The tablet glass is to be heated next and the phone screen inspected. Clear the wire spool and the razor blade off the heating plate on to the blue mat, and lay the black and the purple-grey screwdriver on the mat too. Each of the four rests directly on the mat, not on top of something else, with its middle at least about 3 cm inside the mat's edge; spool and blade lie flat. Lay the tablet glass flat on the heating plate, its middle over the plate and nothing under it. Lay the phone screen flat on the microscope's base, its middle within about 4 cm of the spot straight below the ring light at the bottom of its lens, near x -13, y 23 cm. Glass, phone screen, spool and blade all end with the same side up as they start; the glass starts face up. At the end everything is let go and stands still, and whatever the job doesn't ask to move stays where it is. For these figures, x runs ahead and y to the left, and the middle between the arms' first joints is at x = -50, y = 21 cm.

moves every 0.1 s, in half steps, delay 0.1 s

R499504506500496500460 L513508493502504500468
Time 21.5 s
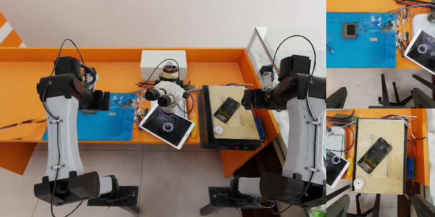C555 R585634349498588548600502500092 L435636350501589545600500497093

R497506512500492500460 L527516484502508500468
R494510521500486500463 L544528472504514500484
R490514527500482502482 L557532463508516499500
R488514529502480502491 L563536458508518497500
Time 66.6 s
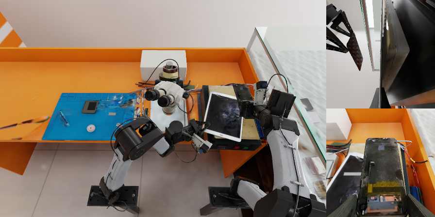C555 R590654363500561580600501499071 L553679352592501538499600500002

R498482502 L504506496
R498482502 L503506494
R498482502 L503506494
R498482502 L504506496
R500482502 L502506496
R500486502 L502506496
R500490500 L502506496
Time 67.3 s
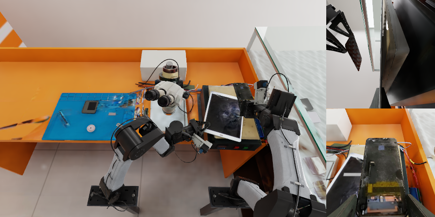C555 R590653363500560580600501499071 L553679352592501538499600500002

R500494500 L502506496
R500494500 L502506496
R500494500 L502506496498502502539
R500494500 L502506496498502502539
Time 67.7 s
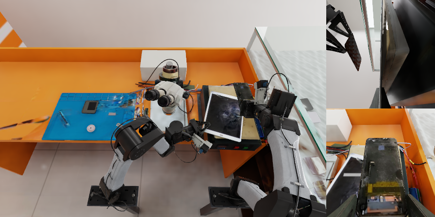C555 R590653363500560580600501499071 L554680352593501538499600499009

R500494500 L500494500502500500524
R500494502 L498484504508498497500
R500496502 L498486504508498499500
L498486504508498499500
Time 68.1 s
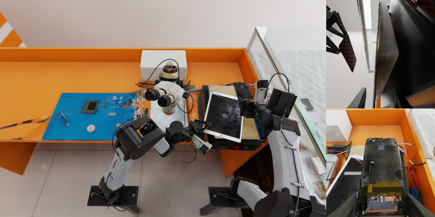C555 R590652363500559581600501499071 L554681351593503536498600495040

L488482499510496499531
L478480496510496499531
L451486486506496503516
L428498476505496508500
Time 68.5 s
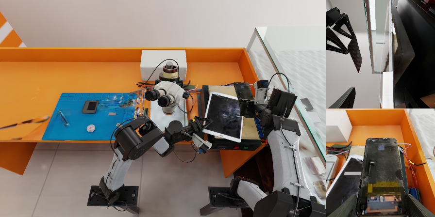C555 R590652363501559581600501499071 L552678350594500535501600497070

L415488473503494506500
L416474479502490500500
L425448494497480488500
L432446504490470483500
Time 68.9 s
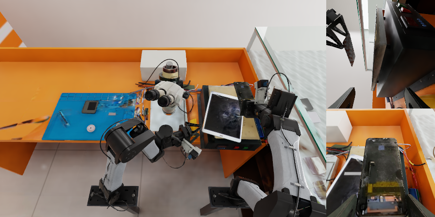C555 R590652363501559581600500499071 L540681344593507536497599489070

L435456516482462479500
L432460526478456478500
R487502493 L432462530476452476500
R477502484498498500490 L431462532476450476500
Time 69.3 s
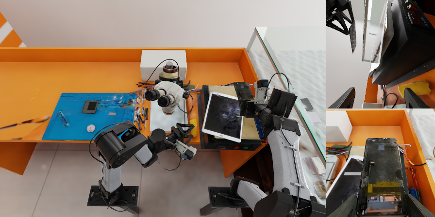C555 R590652363500559581600500500071 L531680344588508547506596473070

R455506468498496500490 L429464534476450474500
R442516455494496501490 L427468532474450474500
R435530445490496501490 L430476530476452478500
R437548441484498501490 L432476530478454478500
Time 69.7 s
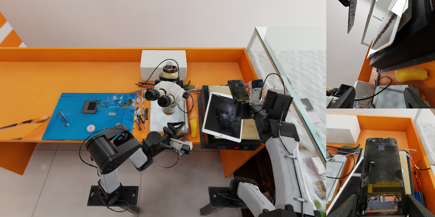C555 R581647359496555583600497506071 L524680347579509560519590460070

R455554450482502502490 L442474525484460481500
R458554451484502501490 L442476523484462481500
R455554450484502499490 L440476523486460481500
R460554451484502499490 L444478521488464483500
